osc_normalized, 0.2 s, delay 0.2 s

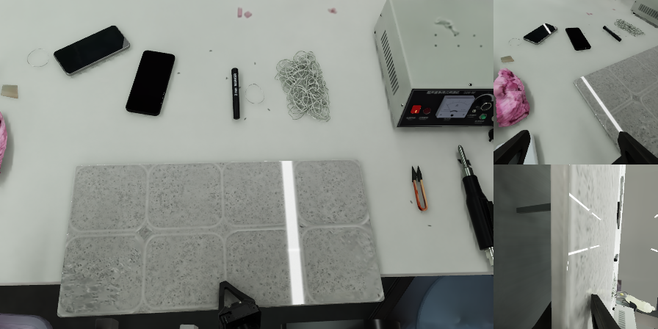R 147 -17 3, 85 35 -40, 42 3 91, 27. L 246 391 180, 72 -48 -50, -50 -86 11, 87. Camera -2 2 856, 44 -7 -90, -3 -100 6

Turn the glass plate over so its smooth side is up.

[0.000, 0.000, 0.000, 0.000, 0.000, 0.000, 1.00, 0.006, -0.003, -0.004, 0.003, 0.000, -0.005, -0.92]
